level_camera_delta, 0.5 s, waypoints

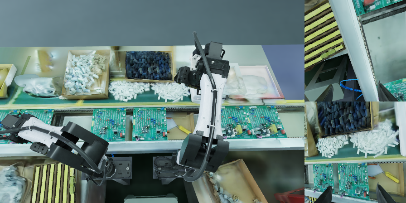R 135 611 437, -32 83 46, 92 38 -5, 59. L -423 766 207, -14 99 6, 28 -2 96, 60. Camera 872, 1 88 48, 100 -1 0

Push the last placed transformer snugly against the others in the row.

R500500500500500500501 L519454565504541512501
